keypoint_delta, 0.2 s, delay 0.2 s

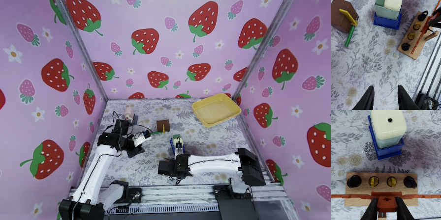R 80 792 273, 6 85 53, 100 -5 -2, 26. L -132 713 321, 47 86 23, 45 -1 -89, 33. Camera 911, 0 77 64, 100 0 0

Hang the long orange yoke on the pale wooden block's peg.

R499494501501489512481494511 L501498500498500504502499496
